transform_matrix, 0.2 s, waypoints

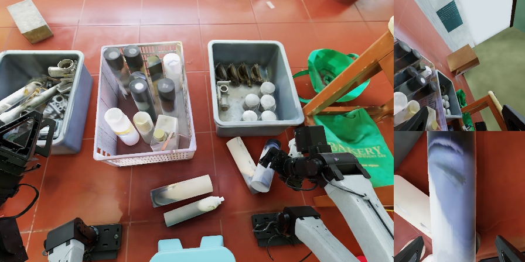R 167 -282 82, 19 17 -97, -59 -77 -25, 88. L 223 262 375, 87 -48 9, -30 -37 88, 94. Camera 45 -1 717, 39 -6 -92, -6 -100 4
right matrix: 0.783 -0.593 0.190 0.167 -0.621 -0.765 0.170 -0.282 0.045 -0.251 -0.967 0.082; gripper: 0.088
left matrix: 0.388 -0.301 0.871 0.223 0.792 -0.374 -0.482 0.262 0.471 0.877 0.093 0.375; gripper: 0.094

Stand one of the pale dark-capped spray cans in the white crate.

right matrix: 0.775 -0.583 0.243 0.184 -0.626 -0.762 0.165 -0.278 0.089 -0.280 -0.956 0.061
left matrix: 0.441 -0.325 0.837 0.227 0.740 -0.397 -0.544 0.252 0.509 0.858 0.065 0.379; gripper: 0.095
